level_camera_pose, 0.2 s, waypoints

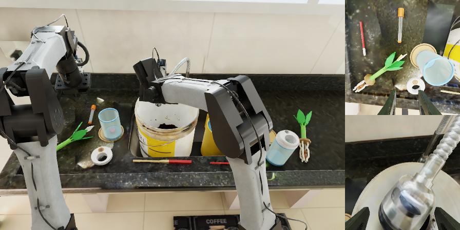R -24 514 621, 7 63 78, 100 0 -9, 92. L -302 499 563, -3 99 17, 99 0 16, 32. Camera 702, 3 71 70, 100 -4 0
R494629405507563578600500491092 L424625391497599517599500516032

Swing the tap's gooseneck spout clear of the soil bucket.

R494628408507562578600500491092 L424625391497599517599500516031
